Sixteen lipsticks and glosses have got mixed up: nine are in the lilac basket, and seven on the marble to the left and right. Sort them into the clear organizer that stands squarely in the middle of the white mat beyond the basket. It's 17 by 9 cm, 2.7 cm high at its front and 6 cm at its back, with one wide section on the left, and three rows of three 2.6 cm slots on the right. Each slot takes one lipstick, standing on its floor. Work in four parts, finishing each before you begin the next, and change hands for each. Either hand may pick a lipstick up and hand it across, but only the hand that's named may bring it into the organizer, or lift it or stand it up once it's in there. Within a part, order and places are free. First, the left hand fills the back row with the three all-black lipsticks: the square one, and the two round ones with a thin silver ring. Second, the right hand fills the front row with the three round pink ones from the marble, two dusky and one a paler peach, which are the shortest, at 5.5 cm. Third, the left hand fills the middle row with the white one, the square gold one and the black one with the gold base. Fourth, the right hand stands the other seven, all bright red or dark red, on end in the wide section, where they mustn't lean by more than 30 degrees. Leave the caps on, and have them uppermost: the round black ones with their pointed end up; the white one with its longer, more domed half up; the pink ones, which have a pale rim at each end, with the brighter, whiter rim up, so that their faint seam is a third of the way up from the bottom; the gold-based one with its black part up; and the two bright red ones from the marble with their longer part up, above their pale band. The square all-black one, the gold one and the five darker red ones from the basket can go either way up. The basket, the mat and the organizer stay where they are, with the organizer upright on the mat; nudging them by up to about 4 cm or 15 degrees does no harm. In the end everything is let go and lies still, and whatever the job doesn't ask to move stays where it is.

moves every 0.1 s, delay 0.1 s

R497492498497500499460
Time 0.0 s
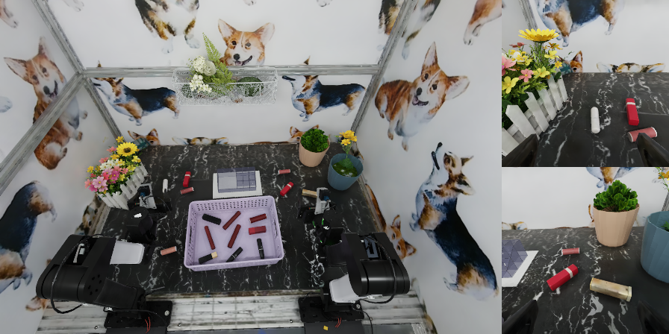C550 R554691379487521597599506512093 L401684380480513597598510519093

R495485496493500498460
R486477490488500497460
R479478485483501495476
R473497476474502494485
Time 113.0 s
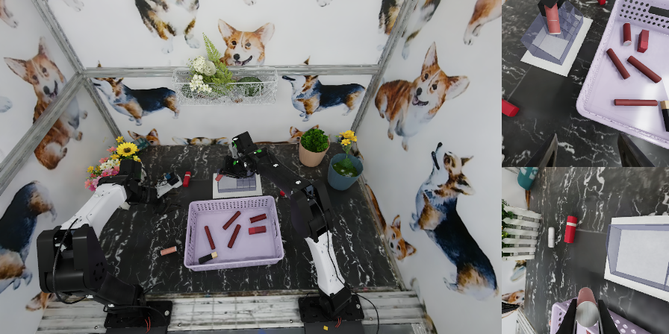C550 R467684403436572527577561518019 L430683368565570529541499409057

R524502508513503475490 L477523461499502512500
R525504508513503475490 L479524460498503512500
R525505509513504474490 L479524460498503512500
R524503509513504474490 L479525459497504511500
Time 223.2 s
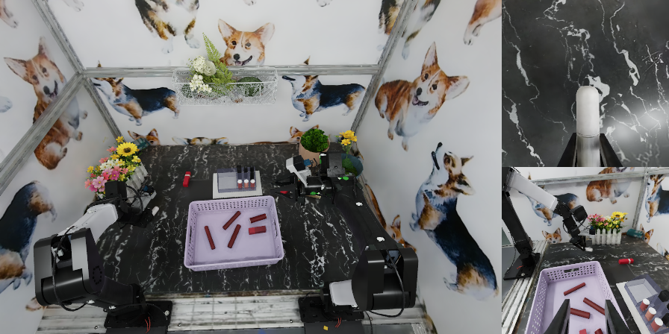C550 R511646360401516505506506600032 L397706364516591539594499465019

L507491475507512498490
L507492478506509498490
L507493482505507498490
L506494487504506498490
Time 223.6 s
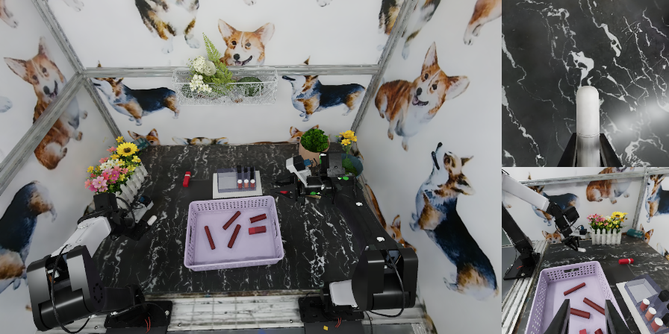C550 R511646360401516505506506600032 L397706354521589541589499455019

L506494489504504499490
L505494491504503499490
L505494491504502499490
L505494492503502498490
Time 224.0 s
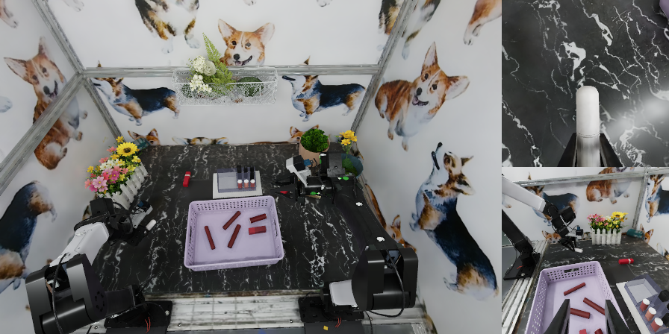C550 R511646360401516505506506600032 L397706349522588541588500453019

L505494492503502498490
L505494492503502498490
L505495493503502498490
L505495496503502498490
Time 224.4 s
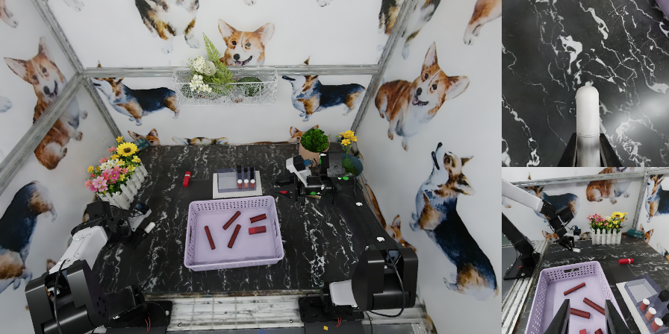C550 R511646360401516505506506600032 L397705347522588541588500452019

L505495499503502498490
L505495501503501498490
L505495501503501499490
L504495501503501499490
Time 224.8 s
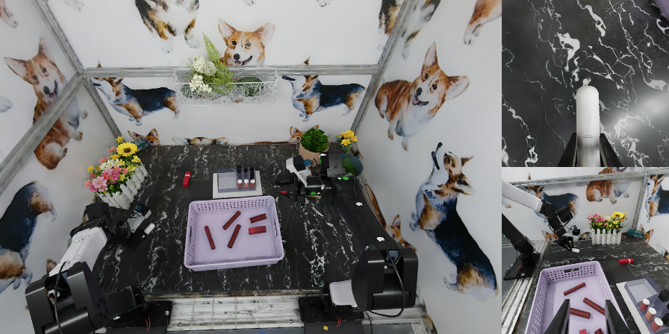C550 R511646360401516505506506600032 L397705346523588541588499452019

L504496501503501499490
L503497501
L502499501
hold
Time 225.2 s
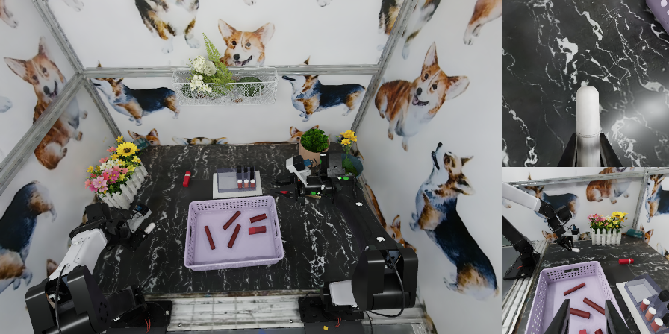C550 R511646360401516505506506600032 L398704346524587543587500451019

hold
hold
L501504502
L502508503
L502514505
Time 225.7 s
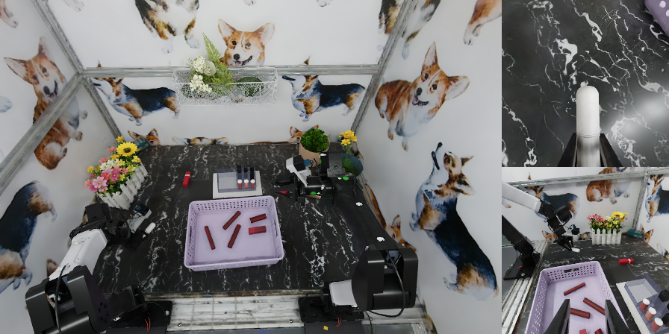C550 R511646360401516505506506600032 L398705346524587543587500451019

L502518507
L502520509
L501519509
L498513509
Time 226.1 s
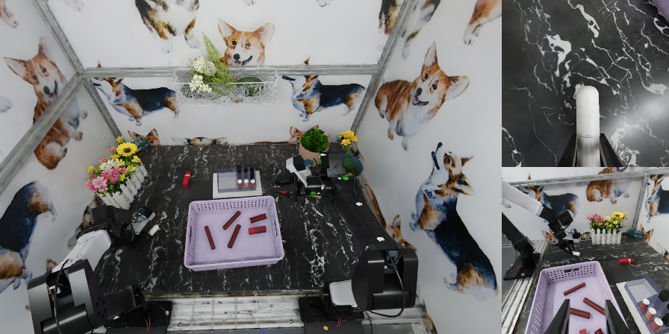C550 R511646360401516505506506600032 L400710346526587542587499450019

L497511509
L497510508
L498511506
L498511505
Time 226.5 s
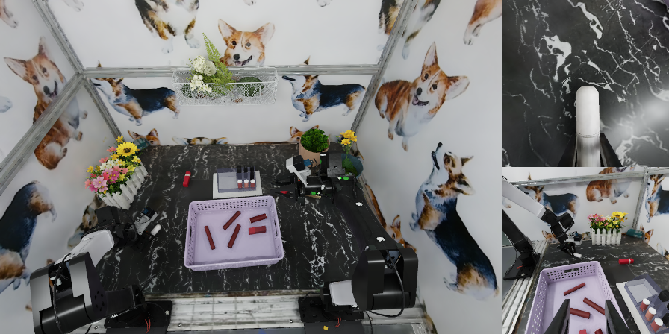C550 R511646360401516505506506600032 L400713348526586543587499450019

L498511505
L498508504
L497508503
L497507503
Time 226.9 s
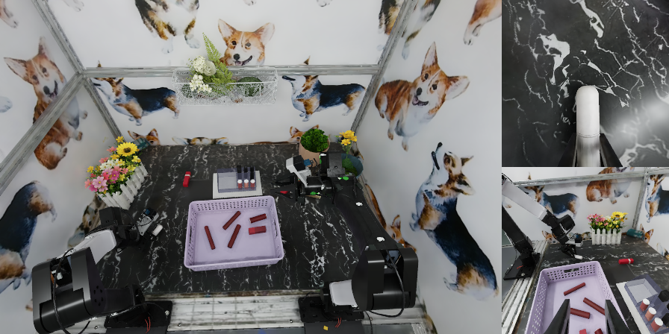C550 R511646360401516505506506600032 L401715349526586544587499450019

L497508502
L498507502
L497506501
L497505501
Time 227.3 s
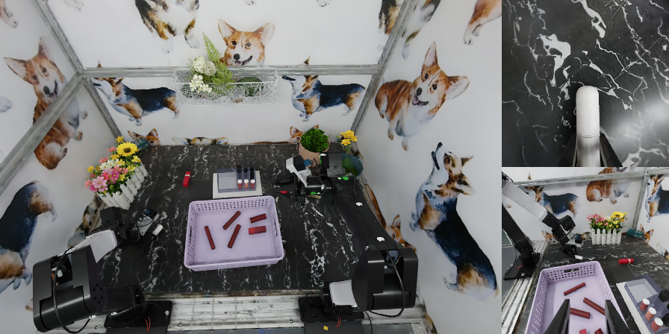C550 R511646360401516505506506600032 L401716350526586544587500450019

L497505500
L497505500
L497505500
L497504500
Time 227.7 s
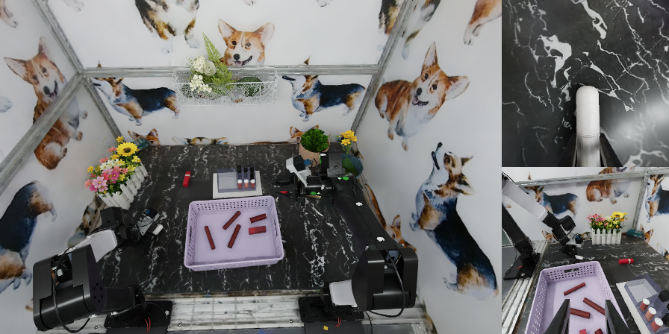C550 R511646360401516505506506600032 L401717350526586544587500450019

L498502500
hold
hold
hold
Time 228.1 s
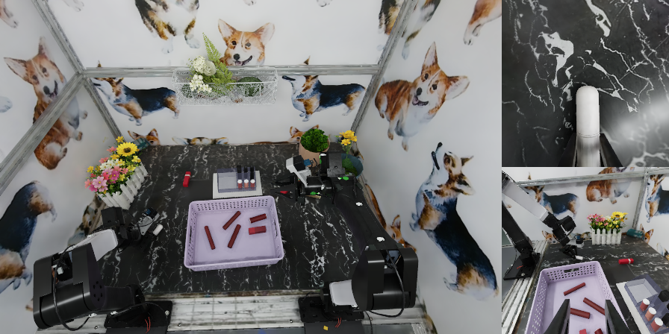C550 R511646360401516505506506600032 L400717350524587544587500451019

hold
L499501499499501500518
L499501499499501500518
L500500499499501500513
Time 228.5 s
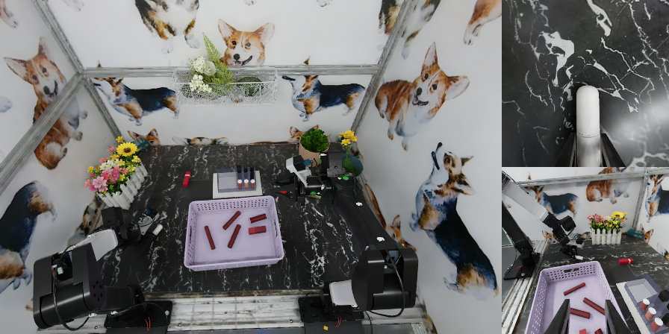C550 R511646360401516505506506600032 L400717350524587543587500451029

hold
hold
hold
hold
hold
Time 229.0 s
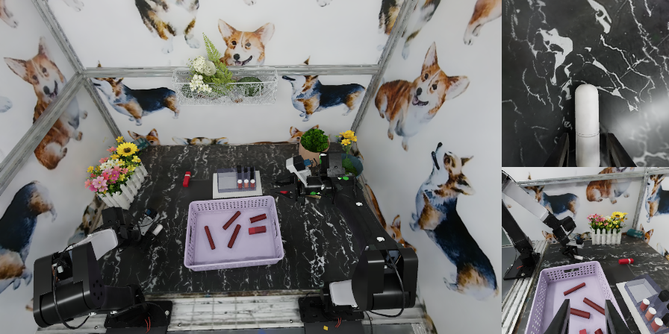C550 R511646360401516505506506600032 L400718350524587542587499451036

L499495500
L499492500
L497483498
L496475498
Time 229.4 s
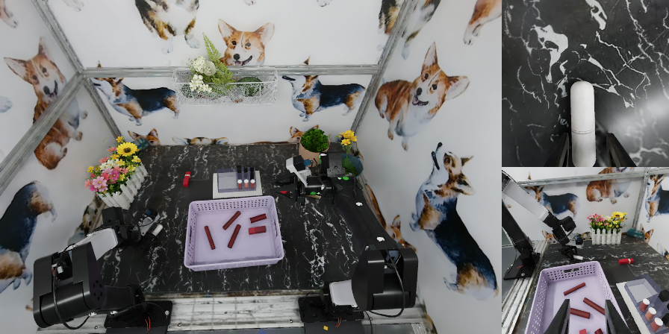C550 R511646360401516505506506600032 L401717349525588541587498450036

L497474500497500504523
L500478501490500506523
L503485502483499509512
L504491501478498510500
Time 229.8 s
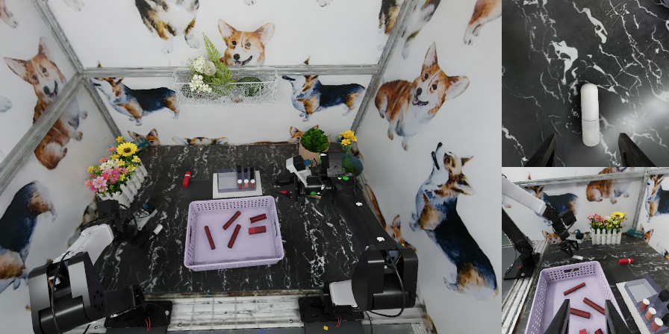C550 R511646360401516505506506600032 L400709351521590539586502449058

L503497499476496511500
L501499498475495513500
L501499499475494514500
L501499500475494514500
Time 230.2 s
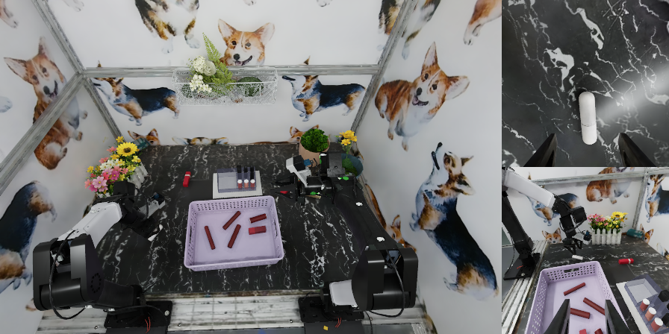C550 R511646360401516505506506600032 L402706354512598519584500446058

L501500500476494514500
L501500498476494515500
L501500496476495514500
L500499496478495514500
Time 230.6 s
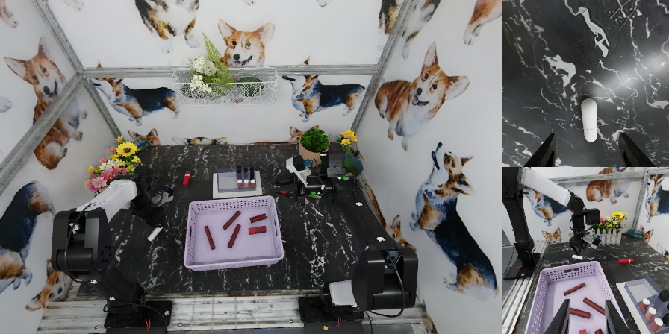C550 R511646360401516505506506600032 L405705359499600498585500447058

L498498493481495511500
L498497491483496511500
L498497491483496510500
L499497493485497509500
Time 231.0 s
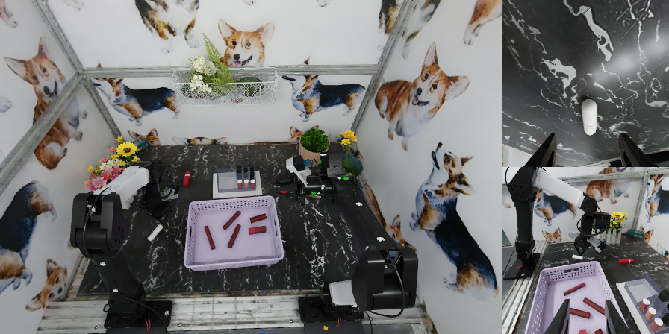C550 R511646360401516505506506600032 L406705361491598483586499449058

L500498493485497509500
L499497491486497508500
L499497491489497507500
L497498489491498505500
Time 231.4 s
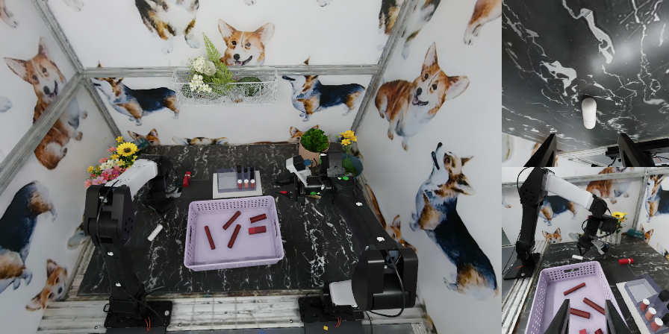C550 R511646360401516505506506600032 L407704363485595472586499449058

L497499489493498504500
L497500491495498503500
L498501492496498503500
L498501493496498503500
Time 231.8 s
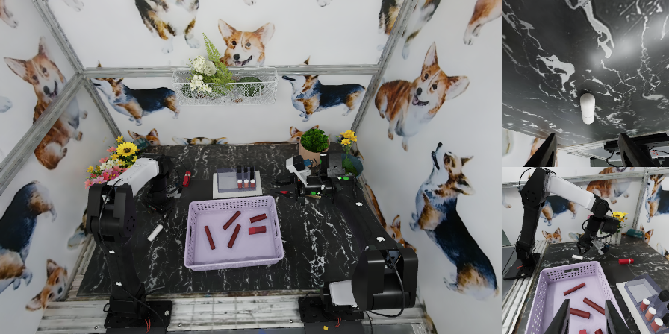C550 R511646360401516505506506600032 L406704362484594469587499450058

L498501494496499502500
L499501496497499502500
hold
hold
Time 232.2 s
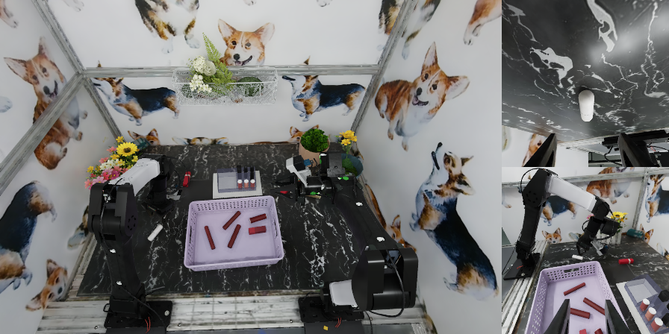C550 R511646360401516505506506600032 L406704360482592465587499451058

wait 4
L499504500
L497508499
L497515498
L496521497500499500500
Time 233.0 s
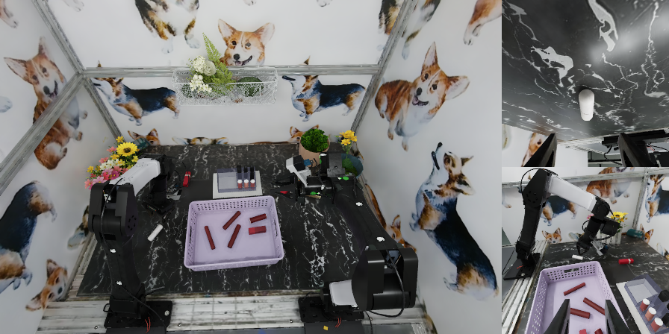C550 R511646360401516505506506600032 L406704360482592465587499452058

L497525497
L497525498
L497519500
L497517500
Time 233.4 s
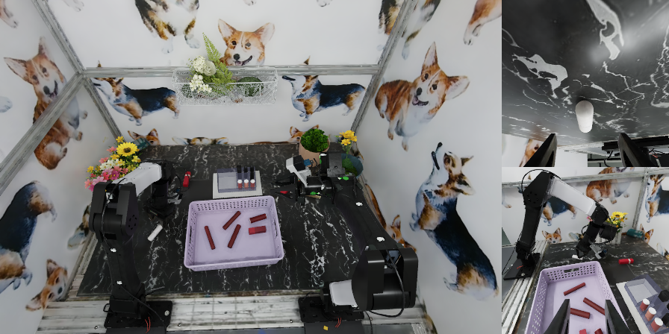C550 R511646360401516505506506600032 L406710359481591464588499452058

L497515501
L497515499
L497515498501499499500
L496515498
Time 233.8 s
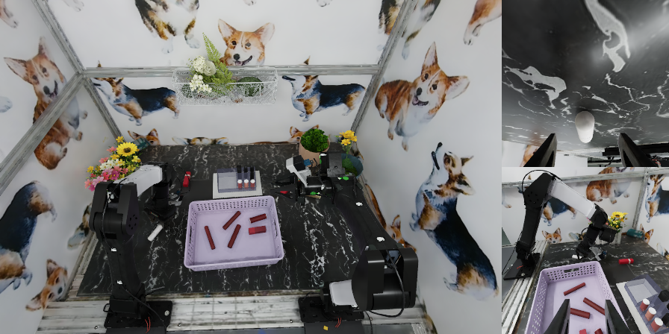C550 R511646360401516505506506600032 L406713359481592465588499452058

L496514498
L496513499
L497511499
L497510498
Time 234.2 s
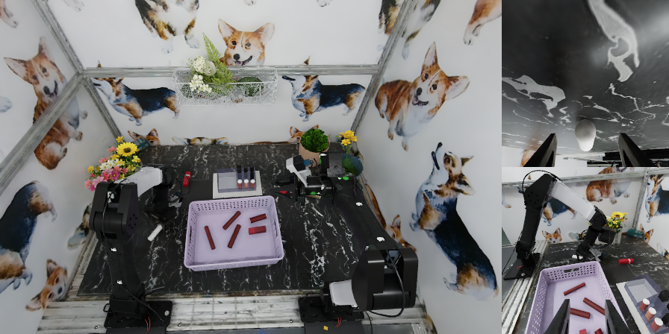C550 R511646360401516505506506600032 L405715358481592465588500452058

L497508498
L497507498
L497507498
L497507497
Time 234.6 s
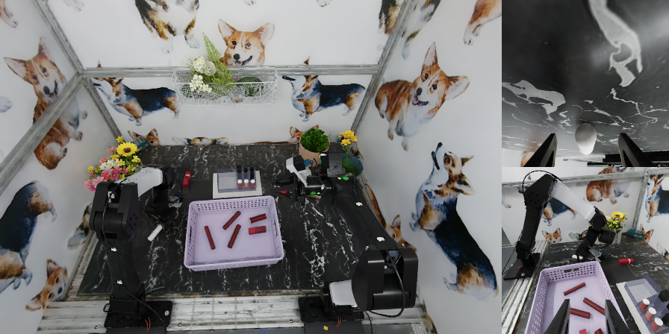C550 R511646360401516505506506600032 L405716358482592466588500452058

L498505498
L499503499
L501501501
hold
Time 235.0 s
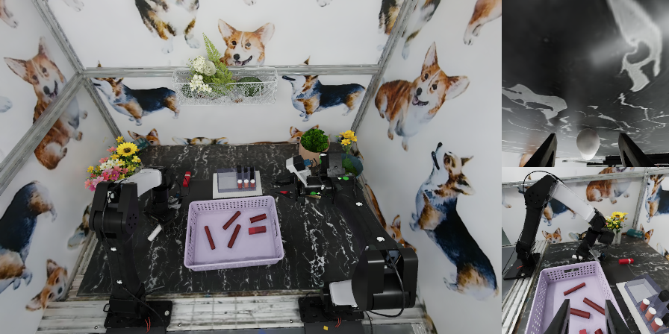C550 R511646360401516505506506600032 L404717358482592465588499453058

hold
L500500499500500500460
L500500499500500500460
L500500499500499500471
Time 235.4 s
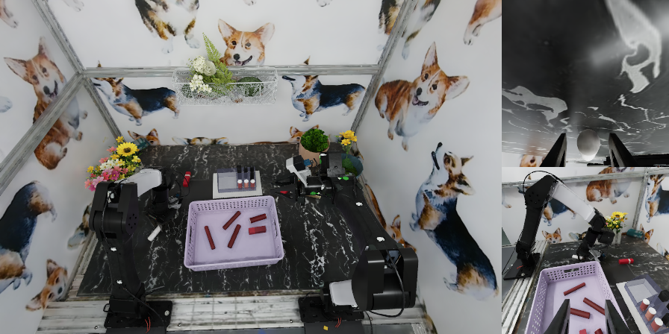C550 R511646360401516505506506600032 L404717358482592465588499452030

L500499500500499501491
L500499500500500500492
L500499500500500500492
L500499500500500500492
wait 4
R503505503500502498527 L502496501
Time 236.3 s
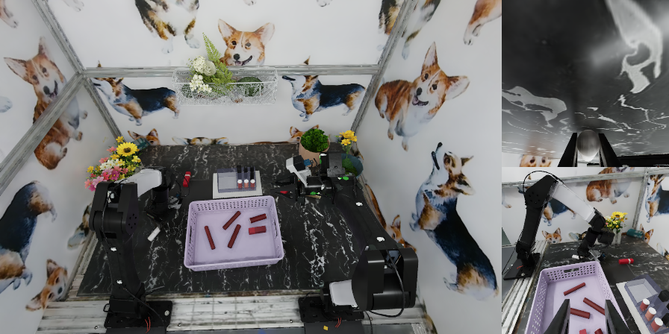C550 R511646360401516505506506600032 L404717358482592465588499452019

R506509506500503495527 L503493502
R512516510499506491514 L504484503
R517521515499508488500 L505476506
R520525517498509486500 L508465508504501497490
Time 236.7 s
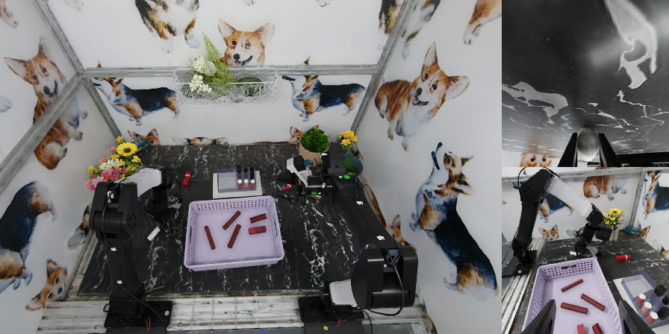C550 R512648361402520508510505599059 L404716358482592465588499452019

R520528516497508485500 L511457508508503493490
R517524513498507487500 L511458505509503491490
R517524512498506486500 L518454510513504489490
R518524513498506485500 L524455515515505487490
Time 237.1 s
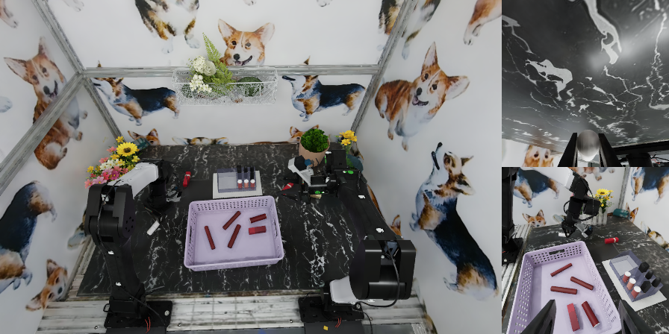C550 R518654366406531516518505598059 L406707361486595471587498451019

R517522513497505487500 L525461515513505488490
R518523513497505486500 L530463517514505487490
R519524513497505485500 L535464519515506486490
R517521512497505486500 L534467518515506486490
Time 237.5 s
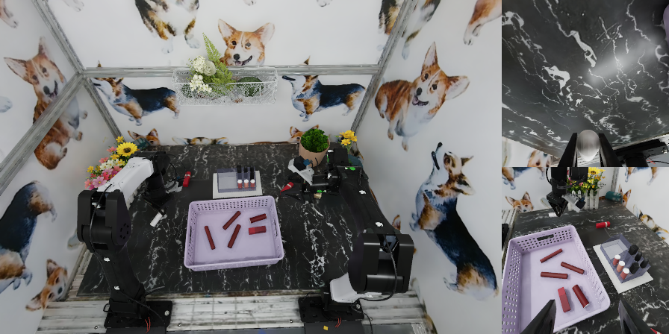C550 R522659370412543521524503597059 L412697365495598482586495448019

R518522513497505486500 L537467521516506486490
R519523513496504485500 L539467524518505485490
R518522513497504486500 L538470526517505486490
R520523513496504486500 L540469528519505485490
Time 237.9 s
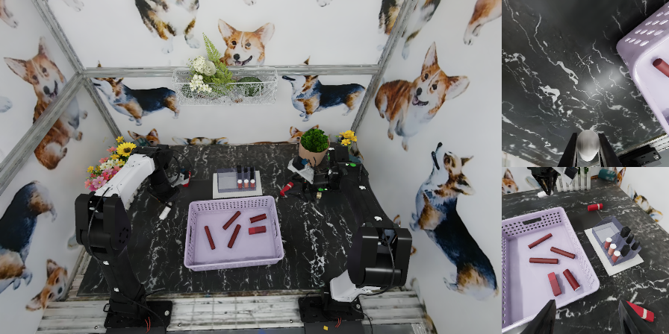C550 R527665374419554524529501596059 L421691370505600492582491444019

R520524512496504485500 L542468531520505484490
R519521511496503486500 L540470529520505485490
R520522512496502485500 L543468531521505484490
R521523511496502485500 L545467533522504483490
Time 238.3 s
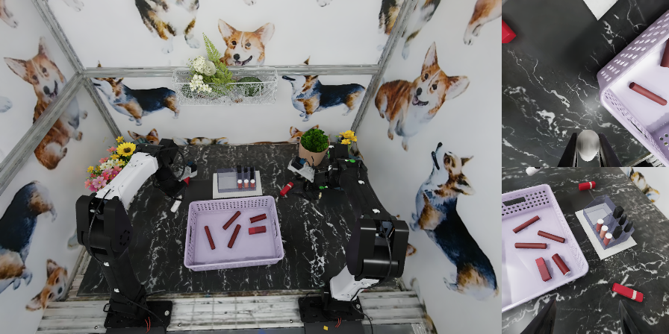C550 R532670378428565525532499595059 L430687375516599503578489439019

R520522511496502486500 L542467532521504484490
R520523510495502485500 L545466534522504483490
R521523511495502484500 L547465535523504482490
R519521510495501486500 L544465534522504483490
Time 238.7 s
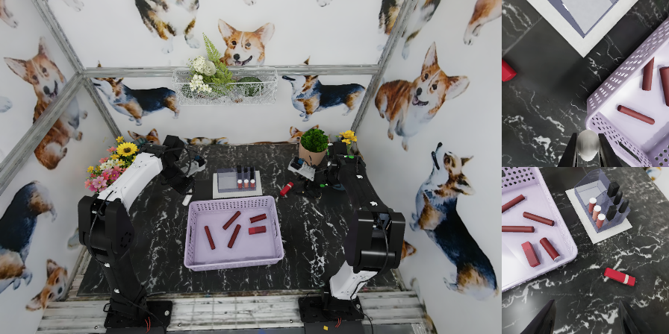C550 R536675381436573525533498594059 L439685380526596512575488435019

R519522509495501485500 L546465535523504482490
R520523509494500485500 L548466535523504482490
R518521508495500486500 L545467533522504483490
R520522509494500485500 L547470532522505482490
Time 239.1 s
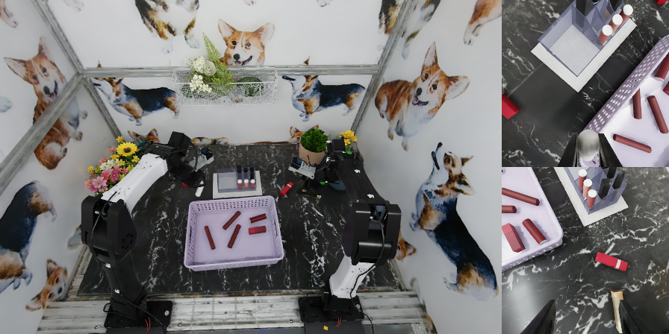C550 R542681385448582523535495594059 L451681389539588526571489430019

R520523508493499484500 L548473533521505482490
R518521508494499486500 L545475531520505483490
R518522507493498485500 L548475532521505482490
R518523505492498485500 L549480533520505482490
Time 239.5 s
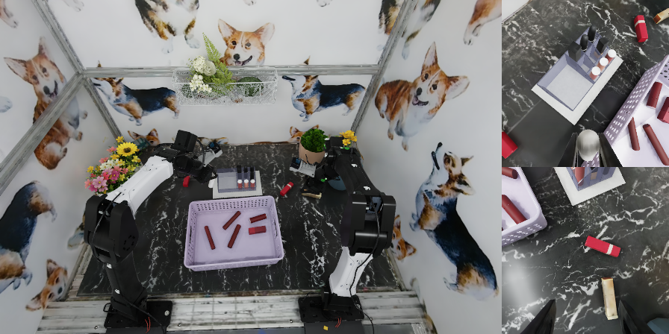C550 R547686389459589521535494594059 L462677396550578537567492427019

R516520506493498486500 L546483531519505483490
R517522505492497485500 L548484533520506483490
R518522505492497485500 L549482533521506482490
R516521505492497486500 L546480530520506482490
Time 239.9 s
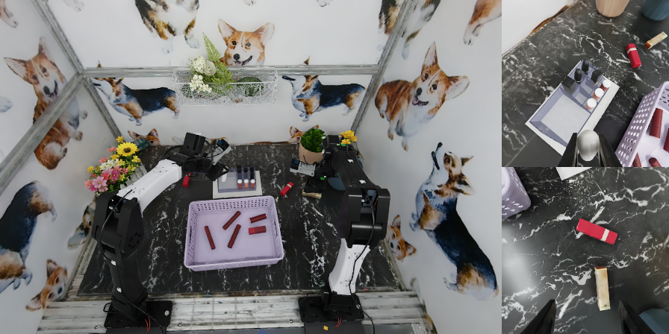C550 R552691393471594516533494594059 L473677403560567544564493423019

R517521503492497486500 L546483528520506482490
R516520502492497487500 L542483526520506483490
R514518502492496488500 L539484524520505484490
R512516501492497489500 L535483520518505485490
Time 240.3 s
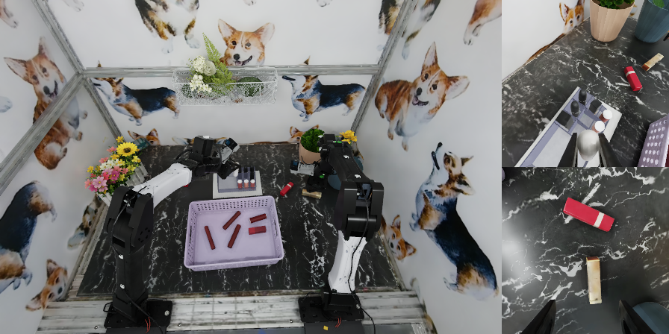C550 R556696396481597513532494595059 L482679409567556548561495421019

R511516500492496490500 L527483514515504488490
R511516499492497490500 L520481510513504490490
R511515498492497491500 L515482506511503492490
R510515497492497492500 L513484504509503493490
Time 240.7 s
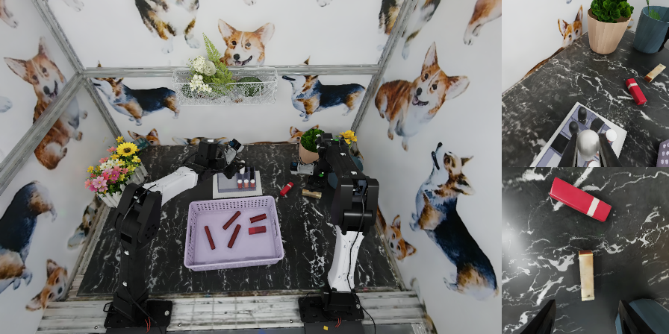C550 R559699399490599509529495595059 L488681414572547551559498419019

R507512496493497494500 L512487503508503494490
R506511496493497494500 L512489503507503495490
R506511496493497494500 L511490502507503495490
R506512497493497493500 L511491502507503495490
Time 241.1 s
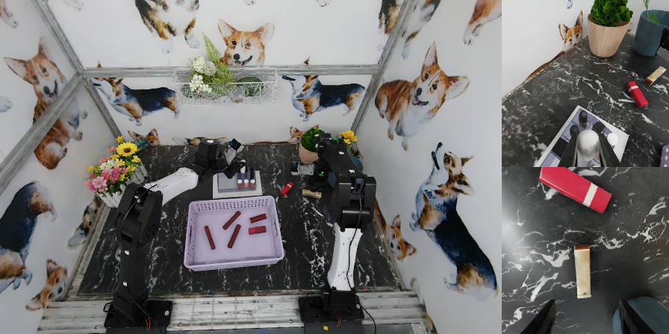C550 R561701400494600506528496596059 L488681414573545552559498419019

R505512496493497494500 L511490502507503495490
R504511494494498496500 L511488502507503495490
R503509493494498497500 L511487502507503495490
R502507493495498498500 L511486501506503495490
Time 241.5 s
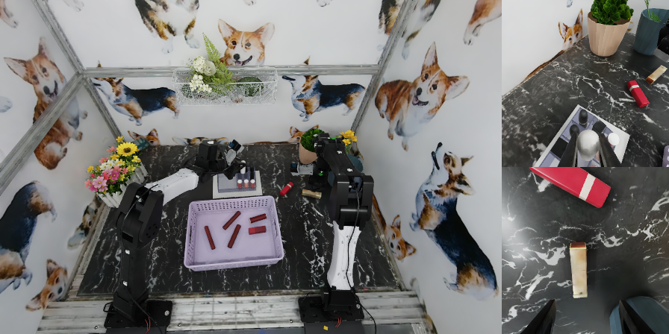C550 R562702401498600504527496596059 L488682414573545552559498419019

R501507493495498498500 L511486501506503495490
R501507493495498498500 L510486501506503496490
R501507493495498498500 L509487501506502496490
R501507494495499498500 L507489502505501497490
